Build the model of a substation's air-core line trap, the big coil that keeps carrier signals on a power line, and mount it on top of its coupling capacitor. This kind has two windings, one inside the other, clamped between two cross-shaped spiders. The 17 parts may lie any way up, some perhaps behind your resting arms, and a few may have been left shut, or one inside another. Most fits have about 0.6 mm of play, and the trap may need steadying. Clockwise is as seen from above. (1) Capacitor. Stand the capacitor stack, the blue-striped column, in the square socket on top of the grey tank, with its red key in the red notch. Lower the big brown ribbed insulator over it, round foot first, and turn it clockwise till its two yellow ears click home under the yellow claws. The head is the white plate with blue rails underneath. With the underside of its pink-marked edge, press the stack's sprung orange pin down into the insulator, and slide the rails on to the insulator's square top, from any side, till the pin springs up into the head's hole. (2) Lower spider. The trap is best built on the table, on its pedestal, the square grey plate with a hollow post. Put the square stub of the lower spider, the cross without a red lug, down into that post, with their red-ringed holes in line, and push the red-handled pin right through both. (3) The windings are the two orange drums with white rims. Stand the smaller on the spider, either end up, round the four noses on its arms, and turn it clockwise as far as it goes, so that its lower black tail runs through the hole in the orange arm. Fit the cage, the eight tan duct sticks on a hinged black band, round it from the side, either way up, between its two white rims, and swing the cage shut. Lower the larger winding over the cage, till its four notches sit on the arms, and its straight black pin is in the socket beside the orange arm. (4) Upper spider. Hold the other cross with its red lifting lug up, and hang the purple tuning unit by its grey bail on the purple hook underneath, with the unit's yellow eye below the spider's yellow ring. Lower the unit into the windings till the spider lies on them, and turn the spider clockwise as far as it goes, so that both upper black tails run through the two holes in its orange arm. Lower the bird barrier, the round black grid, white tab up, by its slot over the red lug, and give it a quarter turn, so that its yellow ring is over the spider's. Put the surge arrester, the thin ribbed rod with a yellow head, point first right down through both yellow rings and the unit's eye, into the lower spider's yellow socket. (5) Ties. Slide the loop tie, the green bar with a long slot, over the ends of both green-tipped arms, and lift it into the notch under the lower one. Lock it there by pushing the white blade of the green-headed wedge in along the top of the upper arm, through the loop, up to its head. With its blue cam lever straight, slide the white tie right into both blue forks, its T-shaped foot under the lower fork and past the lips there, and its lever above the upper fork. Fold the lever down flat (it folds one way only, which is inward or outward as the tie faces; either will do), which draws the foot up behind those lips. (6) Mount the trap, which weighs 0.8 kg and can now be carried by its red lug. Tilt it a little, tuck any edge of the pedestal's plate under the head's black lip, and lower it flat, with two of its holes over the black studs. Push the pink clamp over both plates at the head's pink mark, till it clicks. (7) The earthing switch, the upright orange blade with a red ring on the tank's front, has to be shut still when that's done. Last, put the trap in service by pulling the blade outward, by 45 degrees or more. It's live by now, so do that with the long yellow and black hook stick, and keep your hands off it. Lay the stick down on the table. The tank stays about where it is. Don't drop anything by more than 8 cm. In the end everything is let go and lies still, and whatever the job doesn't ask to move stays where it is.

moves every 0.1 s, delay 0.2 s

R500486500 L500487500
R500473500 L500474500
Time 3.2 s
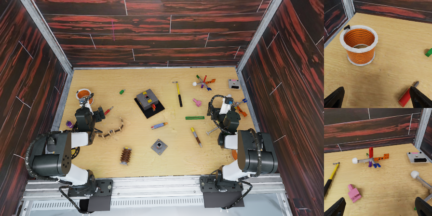C559 R580708381499525597599510498093 L407717377479547586597497525093

R499449503499500500500 L501450502500501500500
R498435507498499500500 L503429508
R492443508487499501500 L510423508495503499500
R486462507475498503500 L517432503486505498500
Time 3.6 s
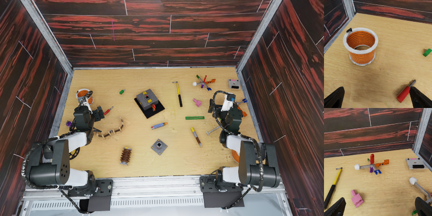C559 R580696382499522598599510499093 L407710377479548585597497525093

R480489500466498503500 L523453493477507498500
R482506492463499502500 L527470483472509498500
R488521486467500501500 L521490477474507498500
R489524482467501500500 L522494472473507498500
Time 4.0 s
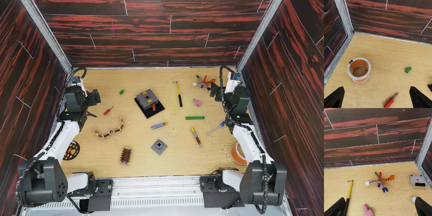C559 R575672387494530595599511503093 L411684382484551584598497521093

R487519479467501499500 L524494471471508499500
R483508477467500497500 L528488469471509499500
R484503475469500496500 L525485468473508499500
R492509475475501497500 L517495469478506499500
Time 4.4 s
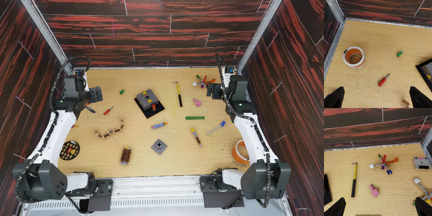C559 R569673385492556583599511503093 L419677378491569571599499513093

R495514471475501496500 L512501470479504500500
R496515471476501495500 L510503472482504500500
R494508475478500495500 L510497477485503500500
R496506480484501496500 L507496482490502500500
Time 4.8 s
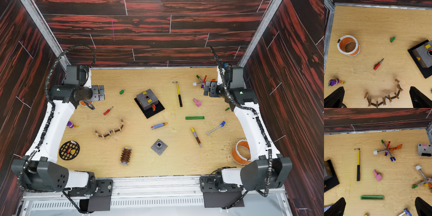C559 R564671380492572569600508503093 L424673372496582557600500507093

R500507481486501496500 L505496486492502500500
R501507482487501496500 L504497488493501500500
R500504484488501496500 L505496491494501500500
R499502485489501496500 L505495492496501499500
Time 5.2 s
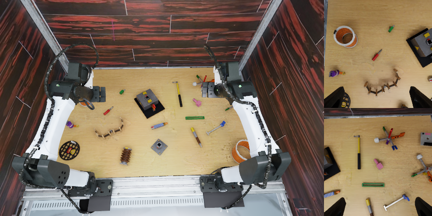C559 R562671376493581558600505504093 L426673367498587549600500504093

R500503487491501496500 L504496493497501499500
R500503487491501496500 L502496494
R501504487491501496500 L502495496
R501503489492501497500 L502495497
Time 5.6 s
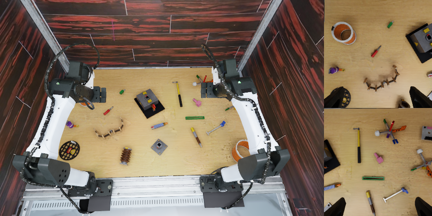C559 R561671373495585552600503505093 L427673366498589546600500503093

R502504491494501497500 L502495498
R503504493495502498500 L502495498
R503503494496502498500 L502495498
R503503496497502498500 L502495498
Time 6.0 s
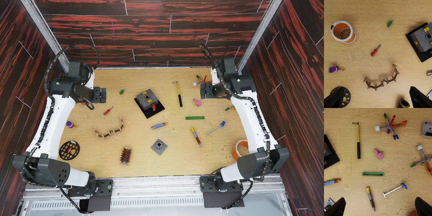C559 R560671371496588548600502506093 L427673366499589545600500503093

R503502496497501498500 L502495498
R503502497498501498500 L502495498
R503502497498501498500 L501496499
R502502497498501498500 L501498499
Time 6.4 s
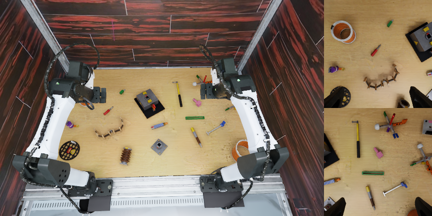C559 R560671371496588547600502505093 L428672365499589546600500503093

R503502497498501498500
R503502497498501498500
R503502497498501498500
R502502497498501498500
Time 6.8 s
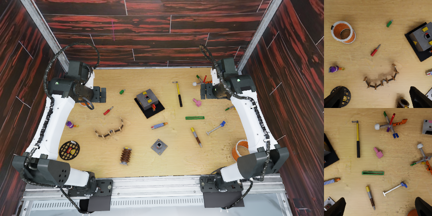C559 R560671371496588547600502505093 L428671365499589545600500503093

R503502497498501498500
R502502497
R502502497
R502502497
R502502498
R502502497
R502502498
R502502498
R502502498
R502502497
R502502497
R501502498
R501501498
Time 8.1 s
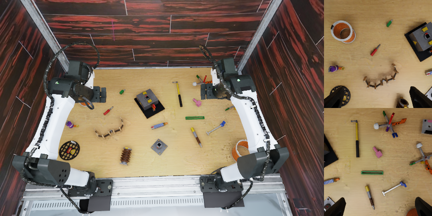C559 R561671370497588547600501505093 L428671365499589545600500503093

R501501498
R501501499 L507499501499504501460
L514498503499509502460
L526505505497516503466
L533514506496521503487
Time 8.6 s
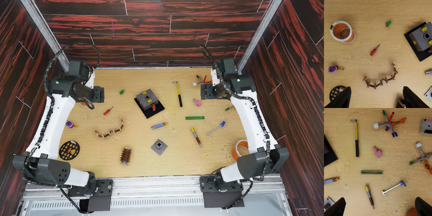C559 R561671370497589546600501505093 L429671366500589545600500502064

L525514503496517503493
L525517503497518503500
L528517504498520503500
L525515504499518503500
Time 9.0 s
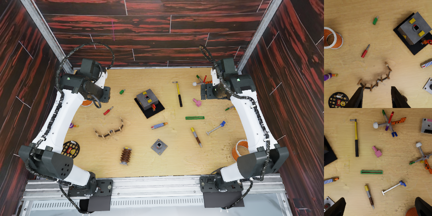C559 R561671370498589546600500505093 L438674367505591541599501485041

L529521504498520503500
L530524504498521503500
L526522503498518503500
L529527500498519503500
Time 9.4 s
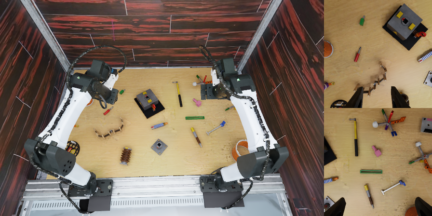C559 R561671370498589546600500504093 L447678368510592537595503468041

L530529498498521503500
L527526498498519502500
L529528497498520502500
L530530496498520502500
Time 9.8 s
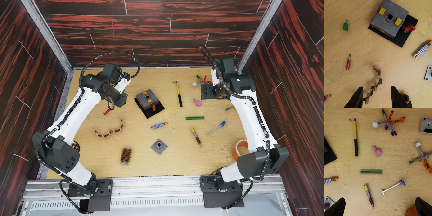C559 R561671370498589546600500504093 L457685368514594532587504451041

L527528494498519502500
L529530492498520502500
L529531491498521501500
L527529491498519501500
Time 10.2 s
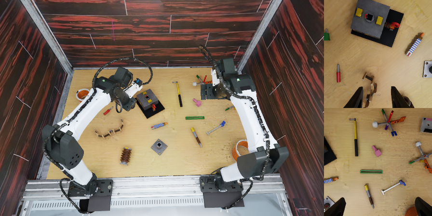C559 R561671370498589546600500504093 L466692367518595527576504436041

L528532489498520501500
L528533487498521501500
L525531487498520501500
L526533485498520501500
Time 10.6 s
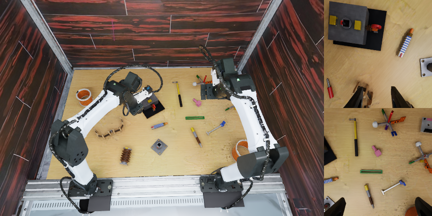C559 R561671370498589546600500504093 L475699365522595521563503423041

L525533484498519501500
L523533483498519501500
L515525488499514500500
L510523490499511500500
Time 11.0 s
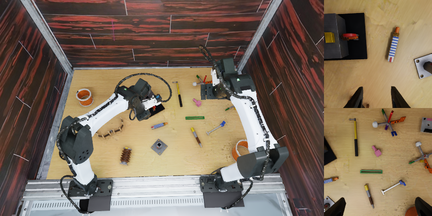C559 R561671370498589546600500504093 L484708360524596515548502412041

L508521492499509500500
L509522491499509500500
L508523490498508501500
L506521490498507501500
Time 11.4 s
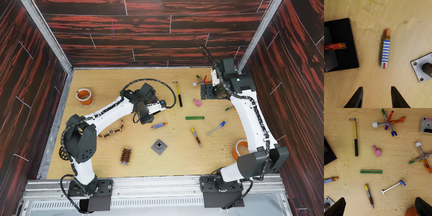C559 R561671370498589546600500504093 L488712359525596513539502408041

L503516493498505500500
L501516494498504500500
L500516495498503501500
L499518495498503501500
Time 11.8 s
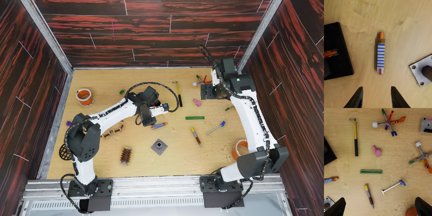C559 R561671370498589546600500504093 L491716357526596511534502406041

L499519495498503501500
L499517495498502501500
L499514495
L498512495
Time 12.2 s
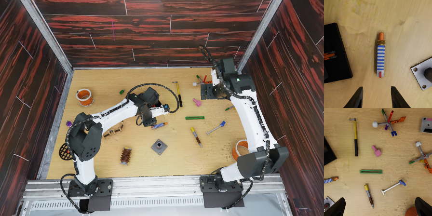C559 R561671370498589546600500504093 L492718358526596511534502406041

L497510494
L496510494498502501500
L496510493498502501500
L496511493498502501500
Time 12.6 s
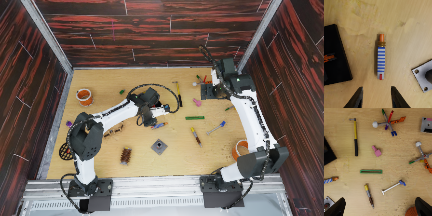C559 R561671370498589546600500504093 L492719358526596512534502406041

L496510493498502501500
L497509494498502501500
L497508494498502501500
L497508494498502501500
L496508494498502501500
L497508494498502501500
L497508494498502501500
L497508494498502501500
L497508494498502501500
L497508494498502501500
L497508494
L498506496
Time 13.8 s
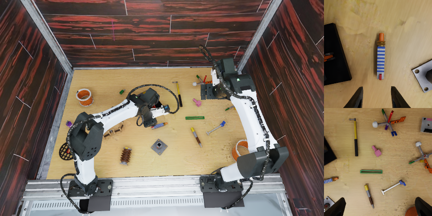C559 R561671370498589546600500504093 L492720358526596511533502406041

L499503498
hold
hold
hold
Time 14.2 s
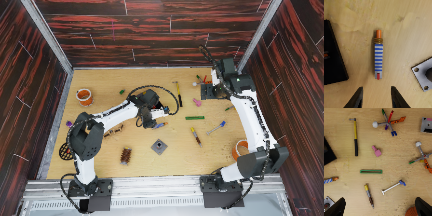C559 R561671370498589546600500504093 L491721356526596510532501405041

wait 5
L503511500
L505519501499500500500
L505519501
L506517501
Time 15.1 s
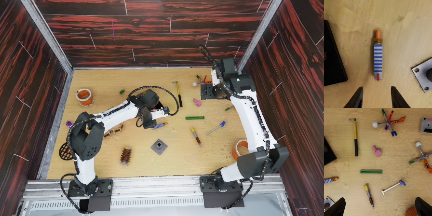C559 R561671370498589546600500504093 L491723356526596509532501405041

L507512503
L508511503
L506508502
L505507501
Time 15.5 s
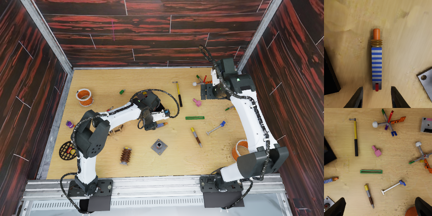C559 R561671370498589546600500504093 L493729356525597508531500405041

L504506501
L505507502
L504508501
L503507501
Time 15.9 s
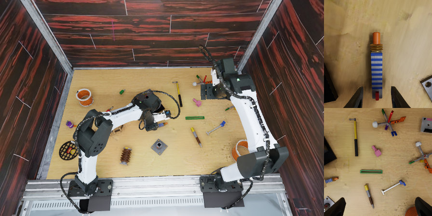C559 R561671370498589546600500504093 L494732357526596508531500405041

L503506501
L502504501
L502502501
hold
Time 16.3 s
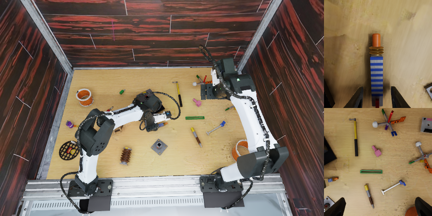C559 R561671370498589546600500504093 L494734357526596508530500405041

hold
hold
hold
L501500500500498500460
L501500500500499500460
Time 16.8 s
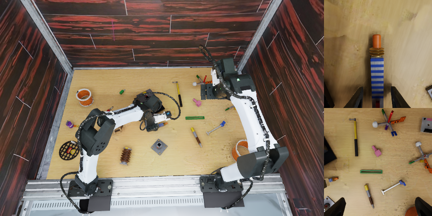C559 R561671370498589546600500504093 L495734357526596508530500405041

L500500500500499500481
L500500501500499500486
L500500501500499500486
L500500501500500500486
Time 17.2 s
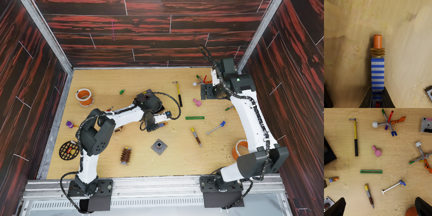C559 R561671370498589546600500504093 L495734357526596508531500405014

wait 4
R499490501504500502460 L500495500
R498480502507499503460 L499491500
R493470507514496507467 L499481500
R488462511519493510487 L499472500
R483462514522489512493 L501461504501502497490
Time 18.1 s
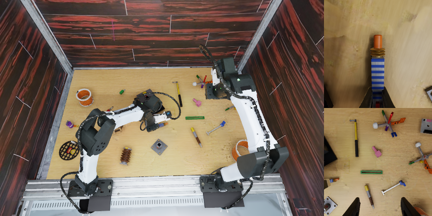C559 R561670371497588547600501504051 L495734357526596508531500405014

R481465517524486513500 L504452510503503492490
R480473519523483512500 L507447515506507486490
R478476521523481511500 L508443519509510481490
R477475521524480510500 L509442522512513478490
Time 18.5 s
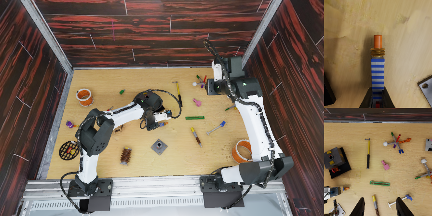C559 R556661374484577562599510513042 L495730357526596505530497405014

R477474519526479509500 L512442523515515476490
R478473515527478508500 L514442523517516475490
R479471513528478507500 L513443522518517475490
R479470510528477506500 L511444520520517476490
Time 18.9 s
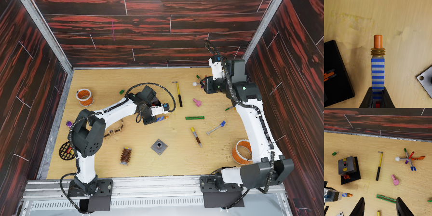C559 R551659379466564569594516531042 L496720362542590508521499402014

R480472507529477505500 L508444517520517477490
R481474503529476504500 L506443515522517478490
R482475499530477503500 L505440515523517478490
R483476495530476502500 L503439514525517478490
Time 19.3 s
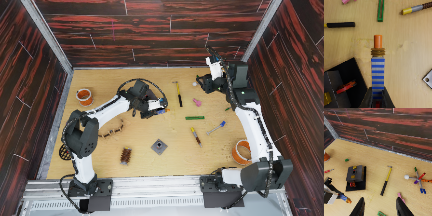C559 R546657383449547572585515551042 L497711368559580512510508401015

R484477492530476501500 L502438513526517479490
R485479488531477499500 L500438510527516479490
R486483485531477499500 L499438508528516480490
R487487482530477498500 L497438505528516481490
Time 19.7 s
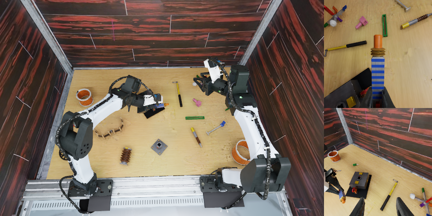C559 R542656383434531568573505568042 L496701373572567516500524403015

R489489480530477497500 L497438504528515482490
R490493478530477496500 L496442502526514484490
R490500477529477496500 L496446500525512486490
R491507476528477495500 L497452498521510488490
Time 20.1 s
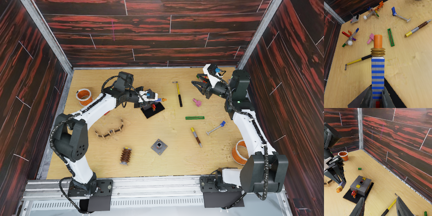C559 R539656380421516559558489580042 L494692375582553519493542409015

R492513477527477495500 L497456497518508490490
R490518477526477495500 L498462496514506492490
R488522476525477495500 L498467496512505494490
R480526479524477495500 L498470497510504494490
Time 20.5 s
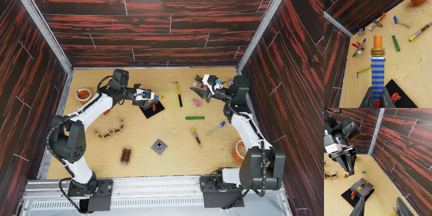C559 R537659375411506545541468585042 L494686376587545519490553416015

R474529481523477495500 L498471497510503495490
R478523486518482496500 L498471497509502495490
R473519489514487498500 L498471498509502495490
R469514493511491499500 L498472498509502495490
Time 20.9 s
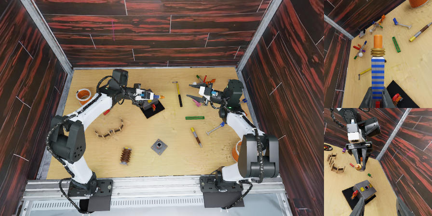C559 R531667372404503527522450584042 L494685376588544518489555417015

R464515496509492499500 L498472498509502495490
R473514499505495499500 L498472497508502495490
R479509503504499499500 L498472497508502495490
R483503505504502500500 L498472497508502495490
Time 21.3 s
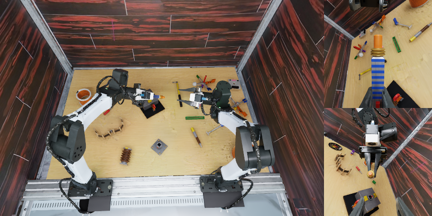C559 R520672369401502513510442581042 L494685376588544518489556418015

R483501505503502500500 L498472497508502495490
R484501505 L498472497508502495490
R488502505 L498472497508502495490
R493501505 L498475498508502496490
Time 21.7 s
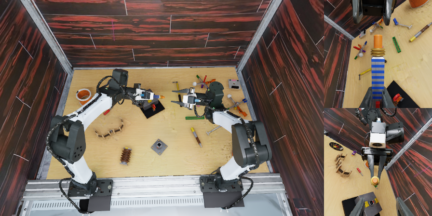C559 R514674368401502511508439579042 L494684376588543518489556418015

R494501505 L499484499505501497490
R493501504 L500495500
R491501504
R491502503
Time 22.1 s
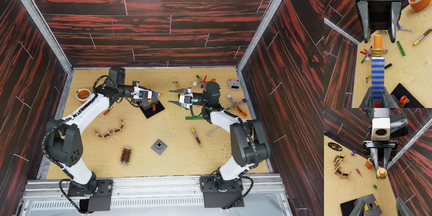C559 R511674369401502512509439579042 L493677375590539519490562422015

R494502504 L500502501
R497501504 L499502501
R499501504 L499502501
R500500503 L499502501
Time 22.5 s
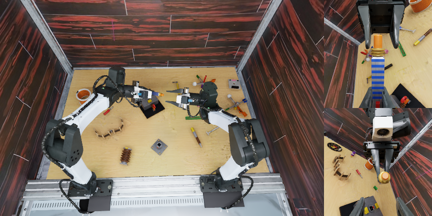C559 R508674369401502512509439579042 L493677375590538519490562422015

R500501502 L500502500
R500501502 L500502500
R500501502 L500502500
R500501502 L500502500
R500501502 L500502500
L500502500
L500502500
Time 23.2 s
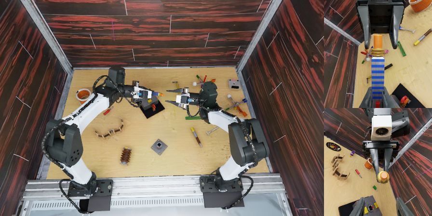C559 R508674369401502513509439579042 L493677375590538519490562422015

L500502500
hold
hold
R497499501
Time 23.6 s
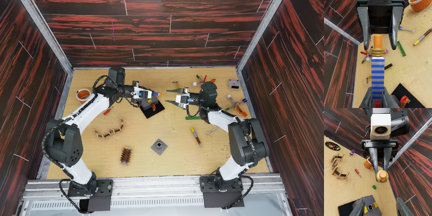C559 R508674370401502514510439579042 L493677375590538519490562422015

R495498502
R492498502
R492499502500500501500
R493500502
R494500503
R493498503
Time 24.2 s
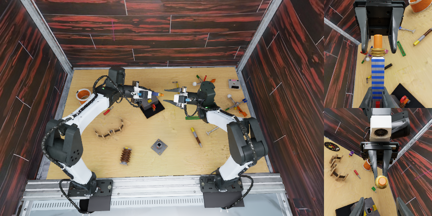C559 R505674370401501513509438578042 L493677375590538519490562422015

R494497502
R493498502
R493499502
R494499503
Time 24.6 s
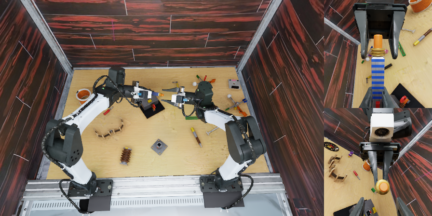C559 R503674370401501513510438578042 L493677375590538519491562422015

R494499503
R493499503
R495500502
R494500502
